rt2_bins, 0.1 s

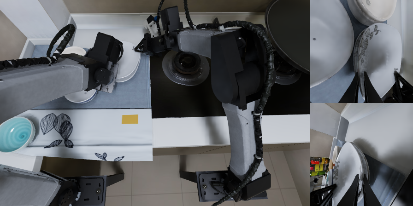R 519 44 44, 26 80 -54, 31 -60 -74, 11. L 382 154 54, 52 16 -84, 84 -28 47, 13. Camera 61 -1 543, 39 -3 -92, -4 -100 2

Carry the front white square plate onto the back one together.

0 127 127 126 128 131 127 255 127 128 127 127 128 129 255
